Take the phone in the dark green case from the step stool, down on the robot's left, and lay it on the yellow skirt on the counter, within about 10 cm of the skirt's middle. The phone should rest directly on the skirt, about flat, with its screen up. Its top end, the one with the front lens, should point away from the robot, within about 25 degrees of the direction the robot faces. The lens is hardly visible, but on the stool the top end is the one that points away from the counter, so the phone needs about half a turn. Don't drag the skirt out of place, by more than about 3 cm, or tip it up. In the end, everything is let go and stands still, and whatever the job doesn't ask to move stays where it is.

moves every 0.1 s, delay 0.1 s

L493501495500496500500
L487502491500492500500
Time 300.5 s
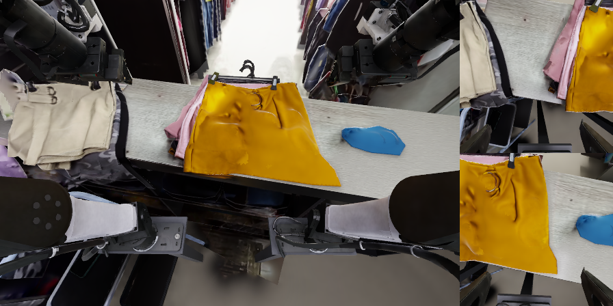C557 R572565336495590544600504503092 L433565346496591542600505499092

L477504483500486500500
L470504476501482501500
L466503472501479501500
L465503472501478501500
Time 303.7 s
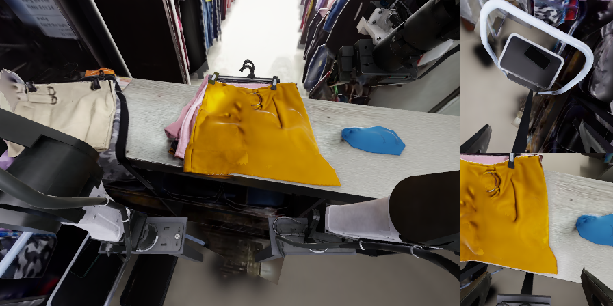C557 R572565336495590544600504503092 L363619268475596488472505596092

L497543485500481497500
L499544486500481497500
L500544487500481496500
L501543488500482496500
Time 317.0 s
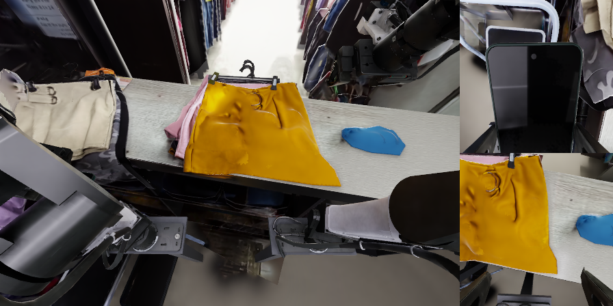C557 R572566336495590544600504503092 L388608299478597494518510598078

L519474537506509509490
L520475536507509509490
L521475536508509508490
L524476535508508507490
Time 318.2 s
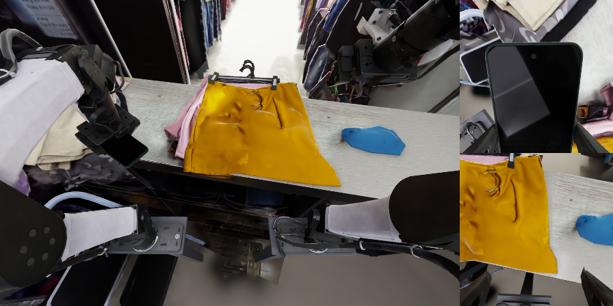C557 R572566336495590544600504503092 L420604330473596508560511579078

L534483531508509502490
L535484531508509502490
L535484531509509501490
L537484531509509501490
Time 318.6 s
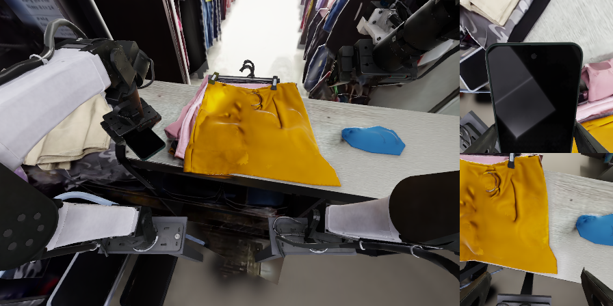C557 R572566336495590544600504503092 L431605337473596510569512571078

L538483531509509500490
L539484531509509500490
L540484530509509499490
L541485529509510499490
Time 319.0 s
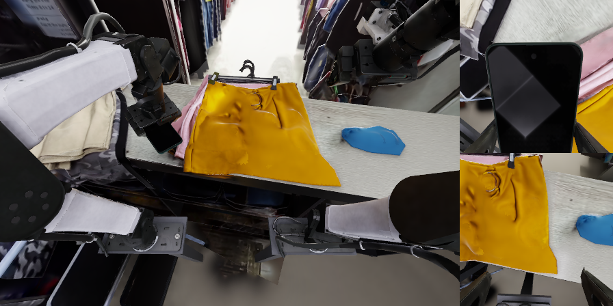C557 R572566336495590544600504503092 L446605345475596515579512560078

L542485529509510499490
L543485528508510499490
L543485527508510498490
L544485527508510498490
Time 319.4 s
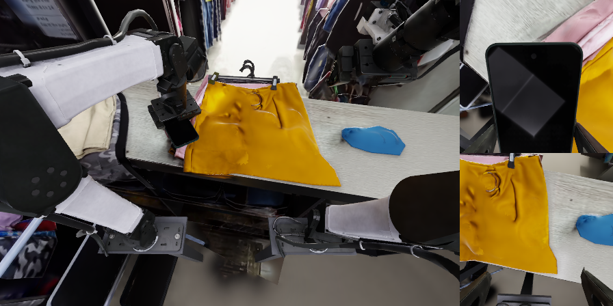C557 R572566336495590544600504503092 L458606351477596518586512550078

L545485526508511498490
L546485526507511497490
L546485526507512497490
L547485526507513497490
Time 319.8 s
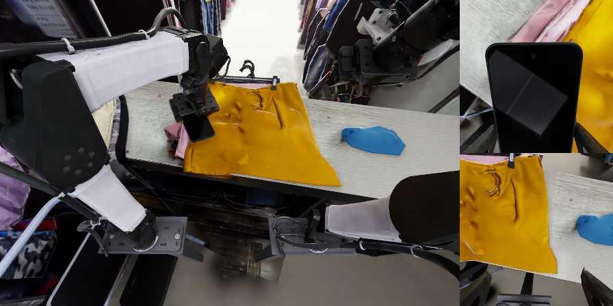C557 R572566336495590544600504503092 L473607359479595521592511539078

L549485524506514497490
L550486524506514497490
L550486523505514496490
L550488522505514496490
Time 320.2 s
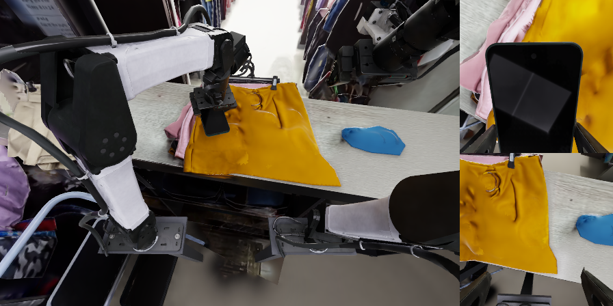C557 R572566336495590544600504503092 L486608365482595525596511527078

L550488521504514496490
L550491519503514496490
L550494519503515496490
L549495518503514496490
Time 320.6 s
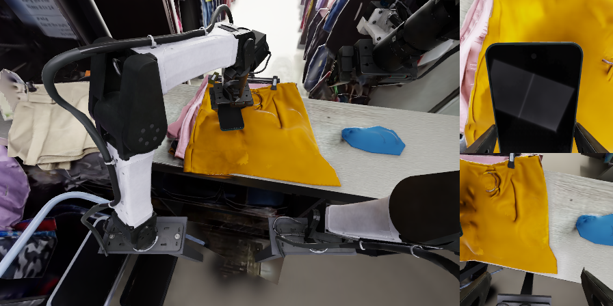C557 R572566336495590544600504503092 L502610372487596526599510513078

L544502515502513496490
L539506512501511496490
L533507510501509496490
L530503511502508495490
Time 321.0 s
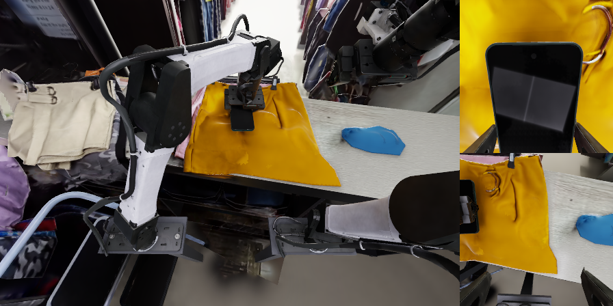C557 R572566336495590544600504503092 L512618375488596524599511502078

L525500508502506494490
L521496507503504494490
L518495505503503495490
L516494505503502495490
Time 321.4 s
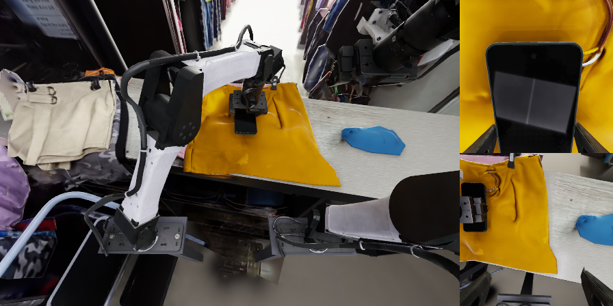C557 R572566336495590544600504503092 L515623376490597522599511499078

L515494504503502495490
L514497504503502496490
L513500503502502496490
L511502502501502497490
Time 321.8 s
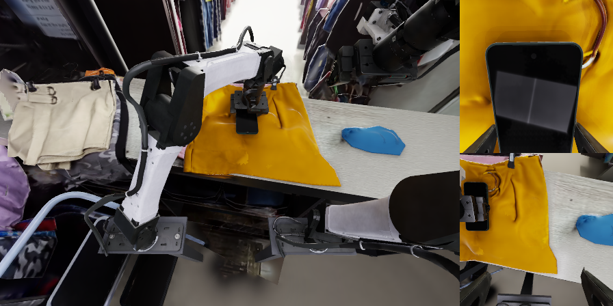C557 R572566336495590544600504503092 L516623377492597523600509499078

L510502500
L509500499
L508500499
L508500499
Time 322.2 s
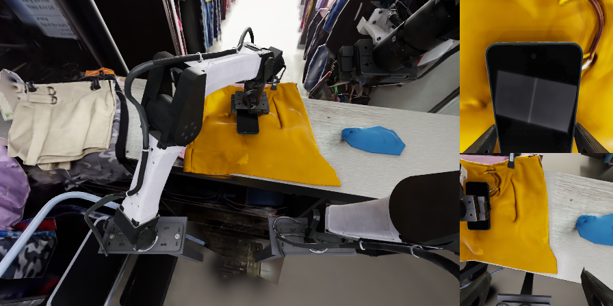C557 R572566336495590544600504503092 L517624378493597523600508499078

L508500499
L507500498
L506500498
L505500498
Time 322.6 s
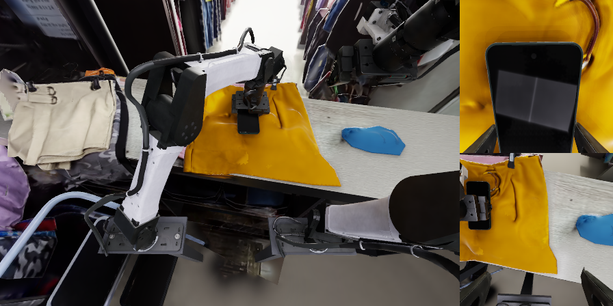C557 R572566336495590544600504503092 L518624378494597524600507498078

L503499498
L502499499
hold
hold
L501499500500500500514
